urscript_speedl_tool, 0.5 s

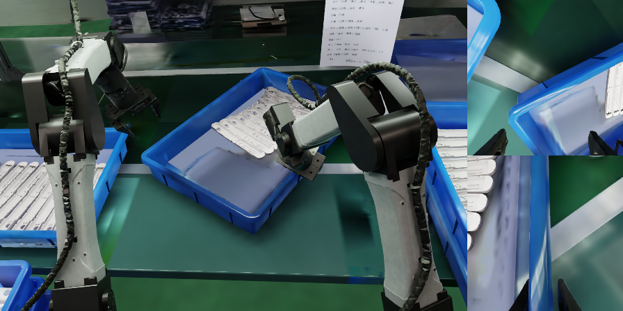R 147 652 694, 31 77 55, 78 12 -61, 26. L -257 551 766, 23 95 22, 81 -32 49, 78. Camera 701, -4 66 75, 100 6 0

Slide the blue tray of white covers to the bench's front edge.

speedl(in_tool([0.055, -0.045, -0.060, 0.09, 0.07, -0.14]), a=5) # right
rq_move(255) # right
speedl(in_tool([-0.001, 0.000, -0.001, 0.00, 0.00, 0.01]), a=5) # left
rq_move(38) # left
